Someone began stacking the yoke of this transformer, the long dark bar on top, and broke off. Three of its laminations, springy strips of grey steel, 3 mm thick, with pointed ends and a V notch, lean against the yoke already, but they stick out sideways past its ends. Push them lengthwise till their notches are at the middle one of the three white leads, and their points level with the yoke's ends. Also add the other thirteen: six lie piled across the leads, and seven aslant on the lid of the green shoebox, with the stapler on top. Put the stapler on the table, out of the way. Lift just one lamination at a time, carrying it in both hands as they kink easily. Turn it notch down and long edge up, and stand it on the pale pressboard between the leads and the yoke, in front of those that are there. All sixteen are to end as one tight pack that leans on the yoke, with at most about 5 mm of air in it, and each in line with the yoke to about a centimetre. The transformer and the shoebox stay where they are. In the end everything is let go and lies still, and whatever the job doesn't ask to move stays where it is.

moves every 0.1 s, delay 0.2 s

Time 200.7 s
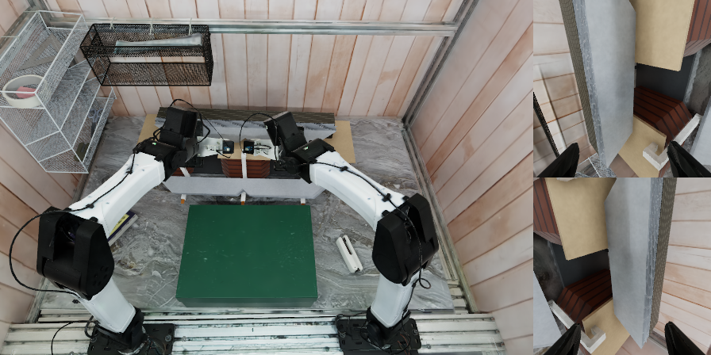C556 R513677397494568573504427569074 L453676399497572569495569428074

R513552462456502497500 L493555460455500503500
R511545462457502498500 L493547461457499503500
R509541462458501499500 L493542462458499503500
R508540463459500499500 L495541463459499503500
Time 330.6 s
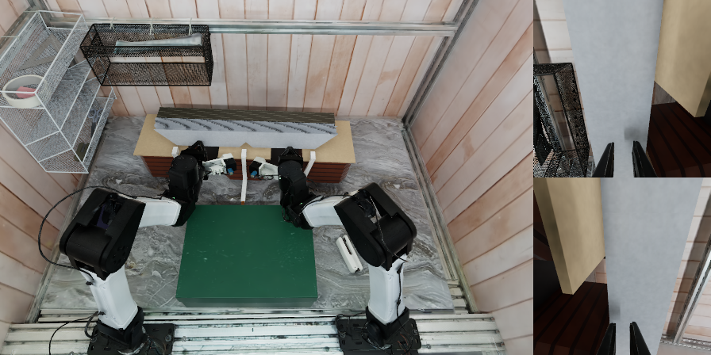C556 R518688406498513599499401513014 L452687407496517598497598482014

hold
hold
hold
R500502501 L500500501
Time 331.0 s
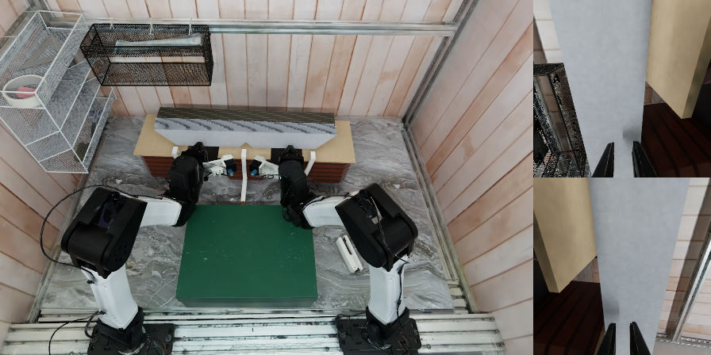C556 R518687406498512599499401512014 L452688407496518598497598481014

R500502503 L500500503
R500504506 L500502506
R500505509 L500503509
R500506512 L500501511
R499506514 L500497512
R499508514 L501494512
R500512513 L501494511
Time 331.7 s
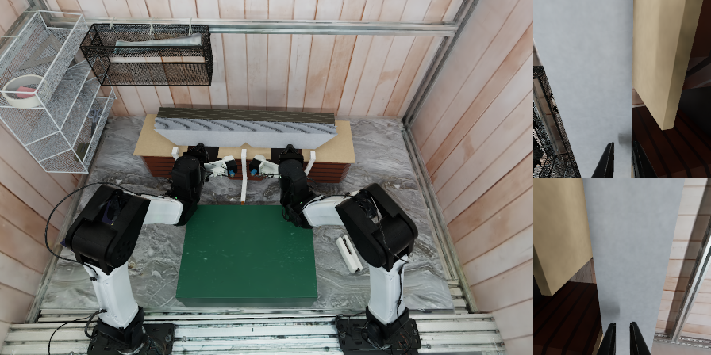C556 R518686407499511599500401511014 L452690408496520598496598480014

R499514512 L500495511
R498513512498498498500 L500496510
R497513511498498498500 L499497509
R497512510498499498500 L498498508
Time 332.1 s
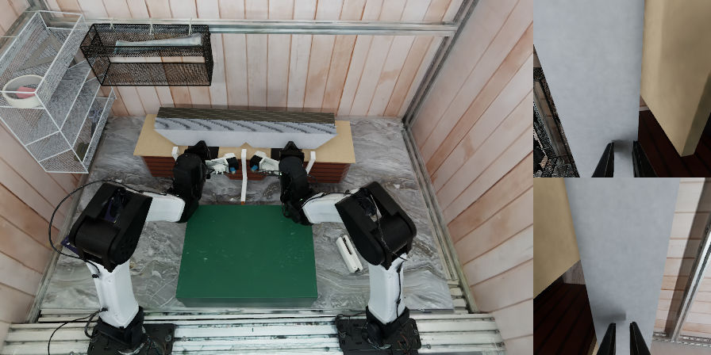C556 R519686409499511599501401511014 L453690410496518598496598482014

R497512509498499498500 L498498506
R498512508498499498500 L498498506
R499513507497499498500 L498498505
R499513506497499498500 L498498505
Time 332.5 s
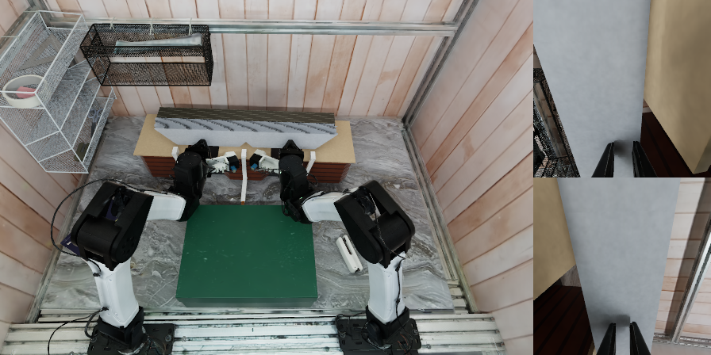C556 R518686410499510599501401510014 L453689411496518598496598482014

R499514506497499498500 L498499504
R499513505497499498500 L498499503
R499510503498499498500 L498499502
R499506502 L499499502
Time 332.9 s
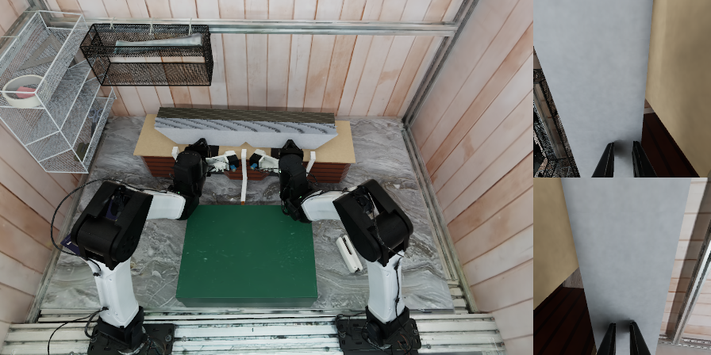C556 R518688411499511599500401511014 L453689412496518598496598482014

R500505501 L499499502
R500505501 L499499502
R500504501
R500504500
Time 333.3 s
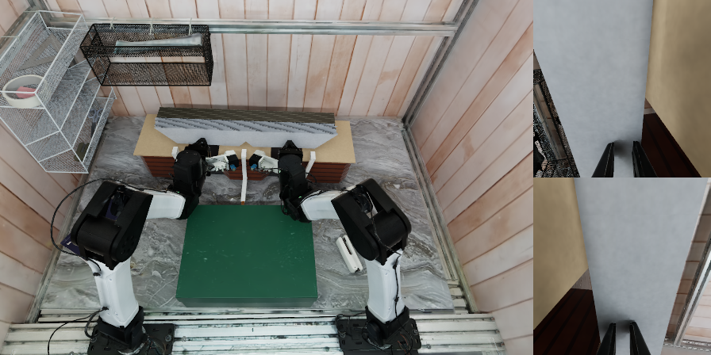C556 R518688411499511599500401511014 L453689412497518598496598481014

R500504500
R500504500
R500504500
R500504500
R500504500
R500504500
R500503500
R500504500
R500503499 L499499499
R500503498 L499499498
R500503495 L499498494
R500502492499498500500 L499498490
R500497486497498500500 L498493485499499500500
R500493481496498500500 L498489479498498500500
R501480472493500501510 L498481469493499500510
R500461466493501503510 L499472463490499500510
R499450458488502505533 L498470456483499499534
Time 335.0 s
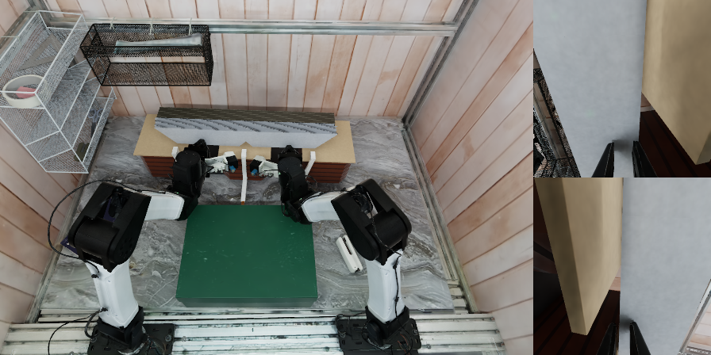C556 R518693409497520598495402520018 L452688409495521598495598478018

R498453451482503505528 L501476451477500499528
R501464449476504503540 L502487448470500500540
R505472449473505501529 L501493448467500501529
R509484455476505499527 L500502453470500502528
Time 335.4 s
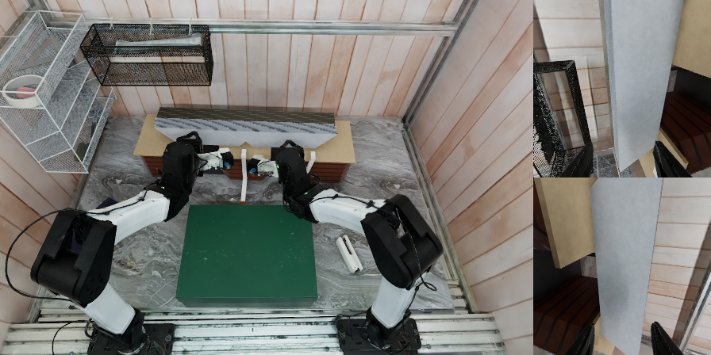C556 R515679398493534594499406534063 L451674399496534594497594466062

R510492459480505498513 L499510457474500502514
R510498469487504498506 L500517466481501502507
R508496477493503499500 L502516474487501501500
R505489485 L504508481493501500500
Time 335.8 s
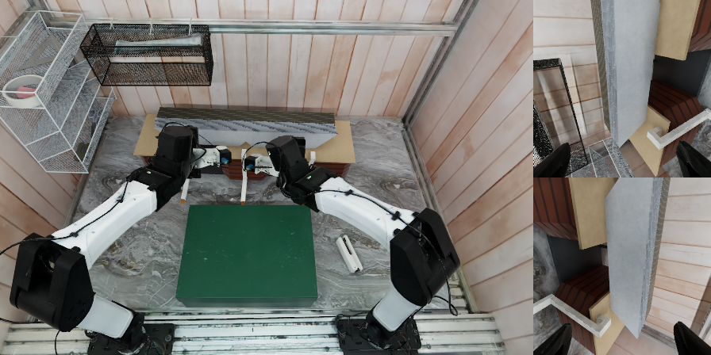C556 R516677389497554584498416554090 L450672391494554584496584446089

R502482491503502503500 L506499486497501498500
R500478494505502504500 L506495489
R499476495506501504500 L506493491
R500478496506501503500 L506492493502501498500
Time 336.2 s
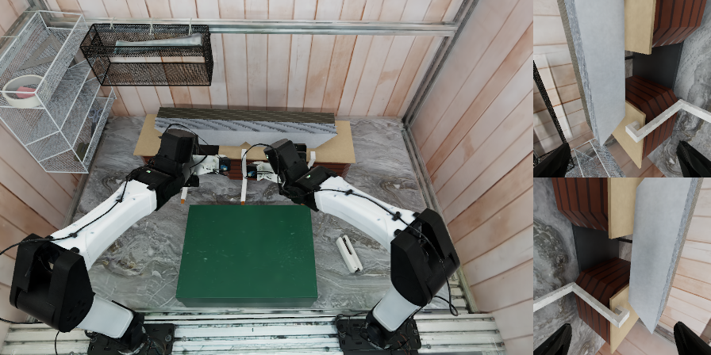C556 R518680387499559581497419559090 L450676388493560580495579439089

R501483498505501502500 L503494495
R502491500503502501500 L501499497
R502499501 L499504499
R501501502 L499506500
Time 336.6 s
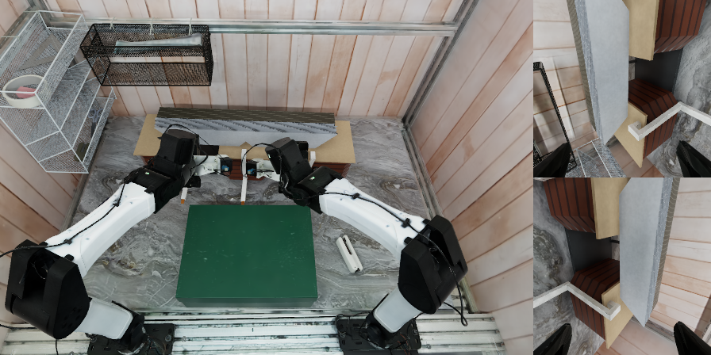C556 R517674385497555583500417555090 L451672386495558581496581442089

R500501501 L499505500
L499505500
R499501501 L499504500
R499501501 L499503501
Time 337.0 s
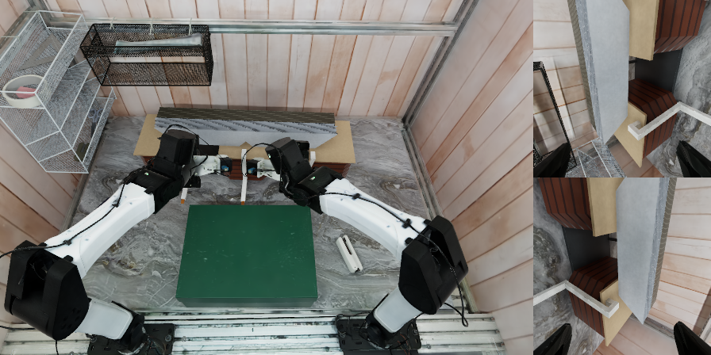C556 R518674385498555584501416555090 L451673386495559581496581441089

R499501501
R499502501
R499502500
R499502500
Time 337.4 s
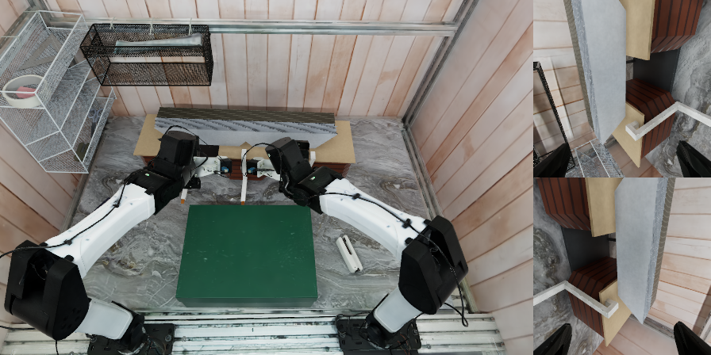C556 R518674386498554584501416554090 L451673386495559581496581441089

R499502500
R500502500
R500502500
R500502500
R500502500
R500502500
R500502500
R499502500
R499502500
R500502500
hold
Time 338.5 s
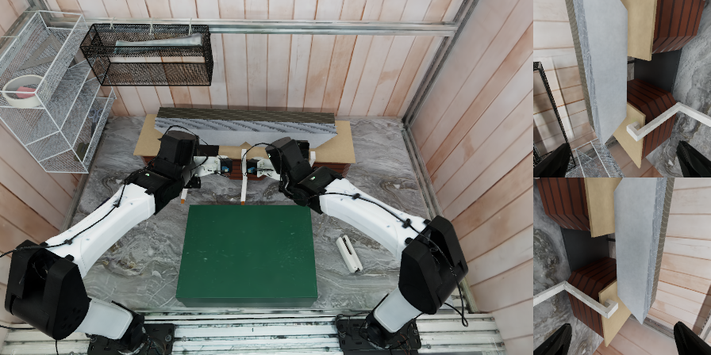C556 R518674386498554584501416554090 L451673386495559581496581441089

hold
hold
hold
hold
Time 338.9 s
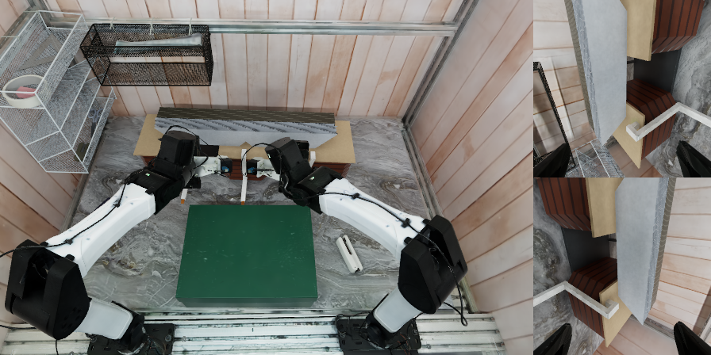C556 R518674386498554584501416554090 L451674386495559581496581441089

done
